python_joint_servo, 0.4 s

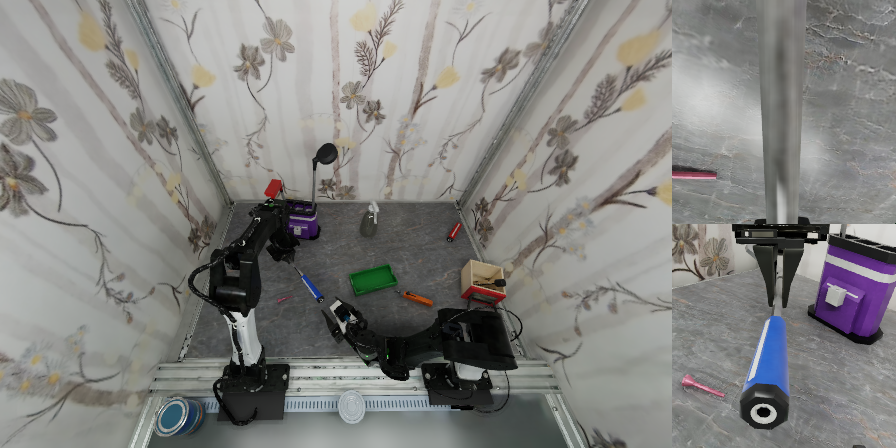R joints 82 101 30 61 43 -1, 170 75 140, 78 62 -13, 63 -76 15, 54. L joints -8 113 94 -73 12 -45, 357 228 112, -6 -18 -98, 59 -80 11, 11. Camera -112 73 897, 63 -2 -78, -1 -100 1
right.servo_j([1.431, 1.762, 0.532, 1.072, 0.750, -0.026])
right.gripper.move(0.054)
left.servo_j([-0.138, 1.970, 1.646, -1.268, 0.207, -0.780])
left.gripper.move(0.011)

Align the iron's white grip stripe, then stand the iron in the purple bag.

right.servo_j([1.315, 1.518, 0.316, 1.181, 0.693, -0.023])
left.servo_j([-0.138, 1.970, 1.646, -1.268, 0.204, -0.780])
left.gripper.move(0.000)
